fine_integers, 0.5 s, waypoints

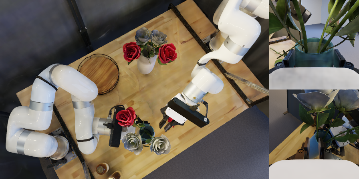R -223 55 259, -23 83 -51, 84 43 33, 21. L -204 123 183, -65 -76 -3, -76 65 0, 78. Camera -252 230 1258, 23 -15 -96, -55 -84 0
-22291,5504,25935,-10006,-20482,-9707,2102,-20390,12258,18330,6854,-14925,6587,7787

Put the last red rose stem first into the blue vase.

-30719,-1745,15525,-12278,-23003,-3870,2232,-20401,12264,18326,6854,-14925,6585,6644
